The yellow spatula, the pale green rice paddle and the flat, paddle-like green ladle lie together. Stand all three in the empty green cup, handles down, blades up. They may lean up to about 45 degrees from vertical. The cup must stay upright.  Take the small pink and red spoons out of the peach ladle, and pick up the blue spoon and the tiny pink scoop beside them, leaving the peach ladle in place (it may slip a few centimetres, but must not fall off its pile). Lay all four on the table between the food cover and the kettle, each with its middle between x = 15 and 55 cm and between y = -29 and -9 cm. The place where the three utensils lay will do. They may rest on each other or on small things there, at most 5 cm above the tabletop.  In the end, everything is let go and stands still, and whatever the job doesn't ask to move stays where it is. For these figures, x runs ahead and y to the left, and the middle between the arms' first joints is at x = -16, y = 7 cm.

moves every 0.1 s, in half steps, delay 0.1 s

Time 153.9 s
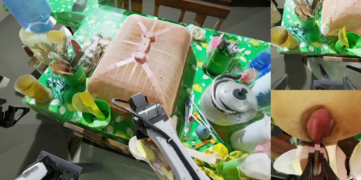C563 R515666278506600500597494525016 L401617293520583552594500465092

R501502497498500501507
hold
hold
hold
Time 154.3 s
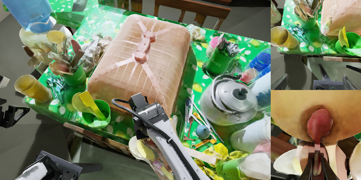C563 R515666278506600500597494525016 L401617293520583552594500465092

hold
R500492500503500503500
R501482497506500504500
R502460495511500506500
R502438495516500509500
R512420493521500511500
R521412494525502514500
R543424494522506513500
R562442495520508512500
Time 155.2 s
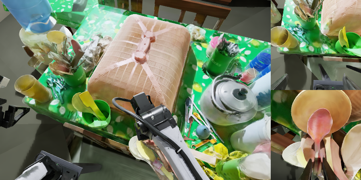C563 R515656278502599510597496524016 L401617293520583552594500465092

R585464497515512511500
R593474496513510510500
R585478492510508509500
R581482494508506510500
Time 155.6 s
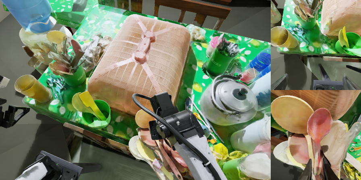C563 R528651279499598518599498515016 L401617293520583552594500465092

R581486494509506512500
R588488494509508512500
R561488491508504510500
R557488491508504510500
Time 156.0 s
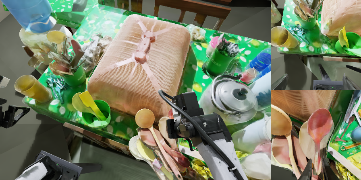C563 R541651280498598521600501508016 L401617293520583552594500465092

R564490492511504511500
R581492492511508511500
R583500493511510511500
R578510495511508511500
